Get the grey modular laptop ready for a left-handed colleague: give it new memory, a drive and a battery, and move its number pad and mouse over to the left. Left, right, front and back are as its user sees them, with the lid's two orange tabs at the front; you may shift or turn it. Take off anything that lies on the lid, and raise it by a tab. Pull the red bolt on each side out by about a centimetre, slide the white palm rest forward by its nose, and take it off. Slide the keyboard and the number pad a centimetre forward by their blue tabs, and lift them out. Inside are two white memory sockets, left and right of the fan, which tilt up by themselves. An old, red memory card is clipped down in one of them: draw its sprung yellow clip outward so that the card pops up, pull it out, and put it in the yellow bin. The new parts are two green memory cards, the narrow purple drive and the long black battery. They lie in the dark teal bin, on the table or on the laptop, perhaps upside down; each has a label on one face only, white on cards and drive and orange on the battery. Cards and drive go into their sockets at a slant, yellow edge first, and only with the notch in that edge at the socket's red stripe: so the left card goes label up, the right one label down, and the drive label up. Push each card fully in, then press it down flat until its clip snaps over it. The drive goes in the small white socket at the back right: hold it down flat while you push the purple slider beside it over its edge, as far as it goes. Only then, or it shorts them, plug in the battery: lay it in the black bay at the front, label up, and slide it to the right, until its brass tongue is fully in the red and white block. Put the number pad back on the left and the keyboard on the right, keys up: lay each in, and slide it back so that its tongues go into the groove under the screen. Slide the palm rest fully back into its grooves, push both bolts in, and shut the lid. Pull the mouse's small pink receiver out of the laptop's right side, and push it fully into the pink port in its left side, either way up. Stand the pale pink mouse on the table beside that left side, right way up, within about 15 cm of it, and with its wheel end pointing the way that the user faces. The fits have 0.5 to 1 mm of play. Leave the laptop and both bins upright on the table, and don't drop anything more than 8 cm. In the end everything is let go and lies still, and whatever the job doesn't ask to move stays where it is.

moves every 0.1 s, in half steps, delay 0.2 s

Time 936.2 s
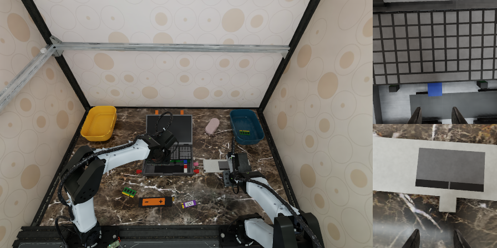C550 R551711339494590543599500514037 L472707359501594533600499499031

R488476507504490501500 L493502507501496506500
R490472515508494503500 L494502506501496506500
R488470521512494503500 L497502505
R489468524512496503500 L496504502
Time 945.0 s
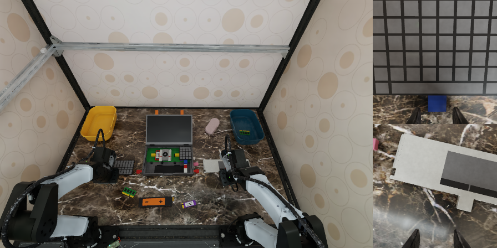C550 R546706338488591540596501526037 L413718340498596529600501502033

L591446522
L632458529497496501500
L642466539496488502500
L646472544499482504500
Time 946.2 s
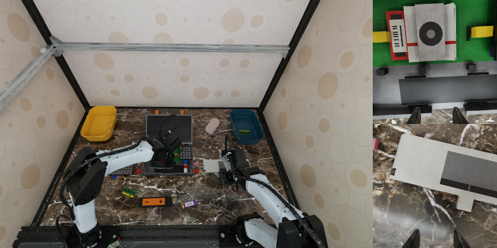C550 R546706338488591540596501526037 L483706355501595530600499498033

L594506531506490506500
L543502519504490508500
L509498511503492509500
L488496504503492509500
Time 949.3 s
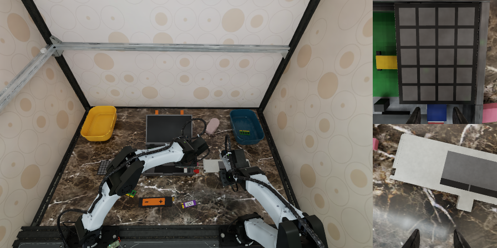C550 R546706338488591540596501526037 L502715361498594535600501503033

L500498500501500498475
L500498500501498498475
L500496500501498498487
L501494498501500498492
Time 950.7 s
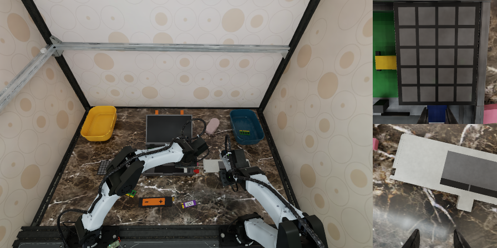C550 R546706338488591540596501526037 L501716361498594535600500503017

L500496500
L500496500
L499496502
L500496500
L500496500
hold
L499496502
L499496502
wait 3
L502496501
hold
hold
L502496501
hold
hold
L502498494
L502498487
L502498479
L502498475
L502476475
L500456481
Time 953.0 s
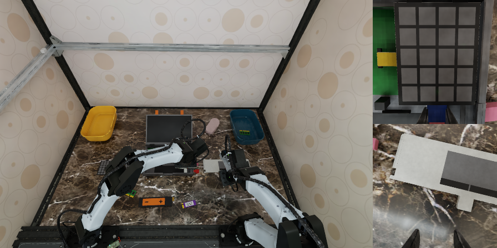C550 R546706338488591540596501526037 L501715359499594535600500504017

L478450483
L459448482498500503490
L414446482
L374452477494500506490
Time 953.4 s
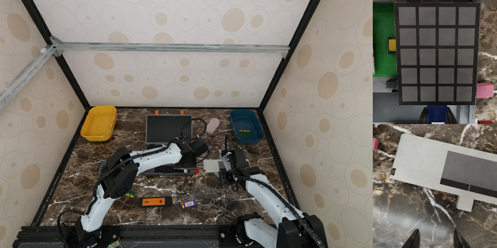C550 R546706338488591540596501526037 L500707356500593536600498503017

L346456490491500506490
L350454506491502503490
L359458515491506503490
L360466516488510504490
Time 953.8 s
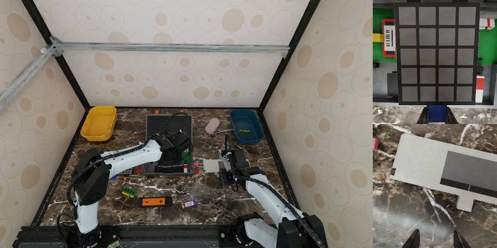C550 R546706338488591540596501526037 L477696355498593536600499507017

L360482523487512506490
L360494530485514505490
L370530544486516503490
L384560553487518501490
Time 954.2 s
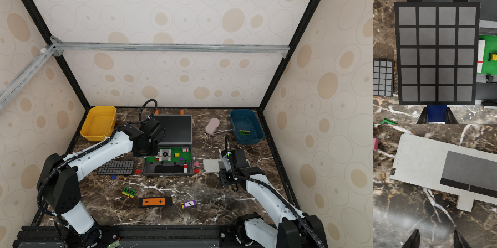C550 R546706338488591540596501526037 L455688360497594535599500510017

L422606561491518499490
L457632570495520497490
L495644566498518496490
L515638560499516494490
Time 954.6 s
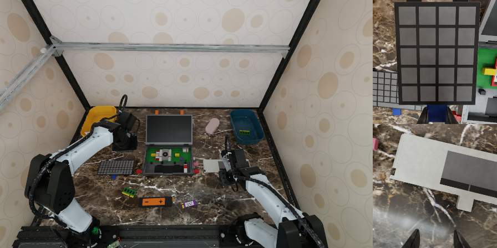C550 R546707338488591540596501526037 L431696368494595530599503511017

L521602548504512493490
L520576539507510493490
L517562525504508493490
L513560516502506494490
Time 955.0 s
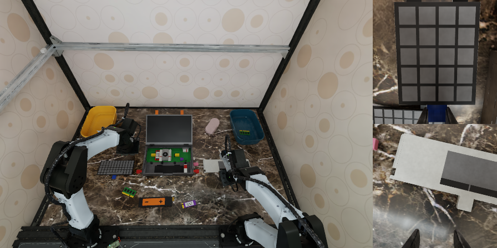C550 R546707338488591540596501526037 L431711373495596529600504506017

L512552510499504494490
L509544504496504495490
L509536504496504495490
L509534504495504497490
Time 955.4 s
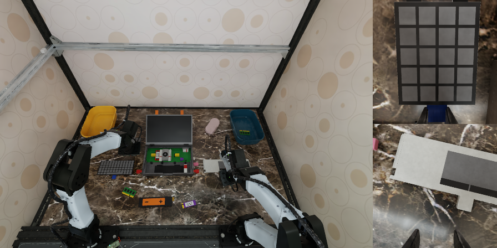C550 R546707338488591540596501526037 L432715375496595532600502504017

L509534501495504497490
L507534500495504497490
L507528500495504497490
L504518501
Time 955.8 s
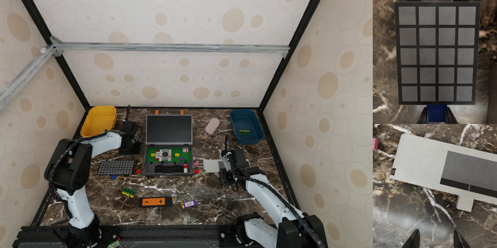C550 R546707338488591540596501526037 L433717376497595531600502504017

L502508501
hold
hold
hold
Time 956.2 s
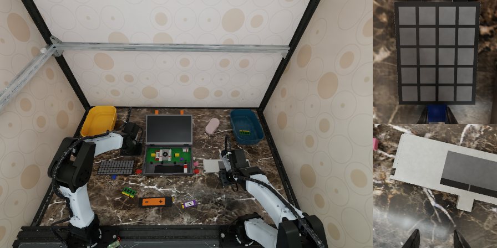C550 R546707338488591540596501526037 L433720376499595530600500502017

hold
L499500497499498502517
L499500497499498502517
L499500497499498502514
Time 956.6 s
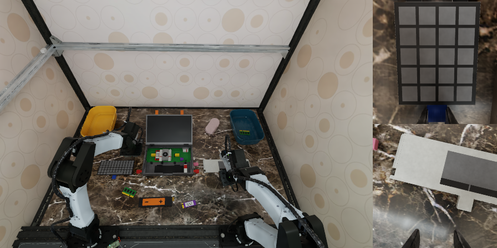C550 R546707338488591540596501526037 L433720376499595530600500502020

hold
hold
hold
hold
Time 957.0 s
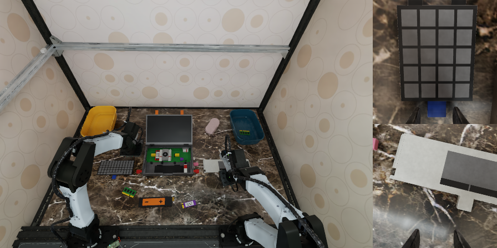C550 R546707338488591540596501526037 L433720376499595530600500503033

L497500498
L496500499
L497482498
L498464496
L501448496
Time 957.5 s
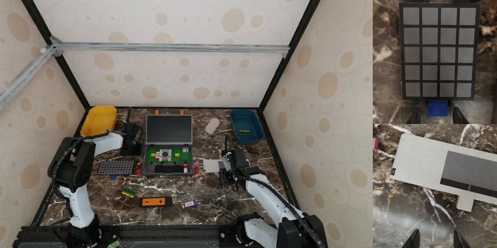C550 R546707338488591540596501526037 L433720375498596529600501503033

L503430499504502498500
L517420504504522501500
L532420506501544503500
L547434505496576507500
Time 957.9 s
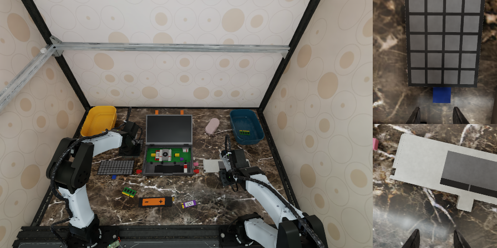C550 R546707338488591540596501526037 L432717373497597526600502503033

L557450497490600508500
L560468489486616507500
L559484484483624508500
L559496479482630505496
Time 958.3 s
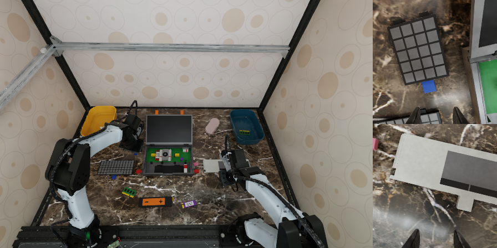C550 R546707338488591540596501526037 L438707375502597525594507465033

L561496480484632502500
L565496481488634497495
L569498483488632492500
L573508481489616491500
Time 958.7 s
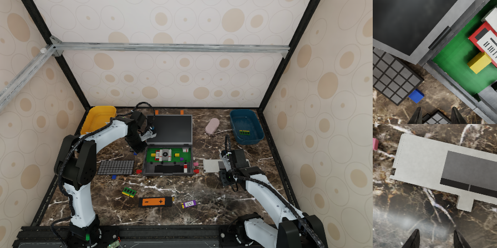C550 R546707338488591540596501526037 L445707374507599514564506423030

L575516480491598489500
L556510480493566488500
L537500484495540489500
L523490491498522489500
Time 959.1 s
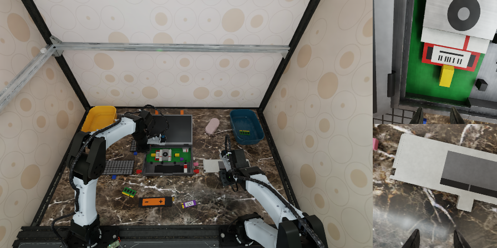C550 R546707338488591540596501526037 L454711372513599502513501401028

L518488495499512490500
L517488497499508490500
L516488498499506490500
L514488500498504492500
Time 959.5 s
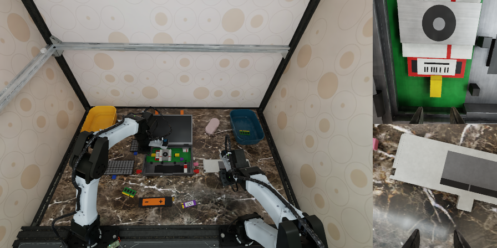C550 R546707338488591540596501526037 L455711371513599501506500400028

L512488500500502493500
L506492502
hold
hold
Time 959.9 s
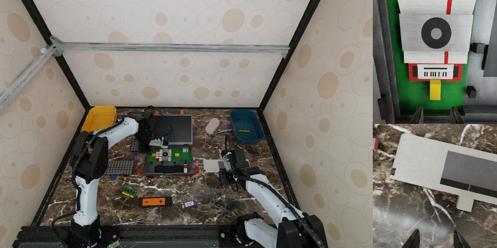C550 R546707338488591540596501526037 L457710371518598500503499400028

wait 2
L504514501502502501500
L509530504503502499500
L509540504
L509550501
